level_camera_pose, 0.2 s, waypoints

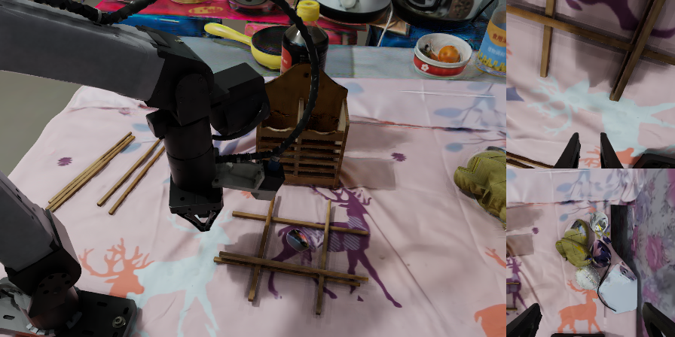R 447 257 439, 8 90 43, 98 0 -18, 93. L -69 488 409, 5 100 2, 9 2 -100, 21. Camera 554, 0 69 72, 100 0 0
R612564360508590543598500482093 L483622352505600502509502400021

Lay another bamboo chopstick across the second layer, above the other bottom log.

L461624362502600504565501424022
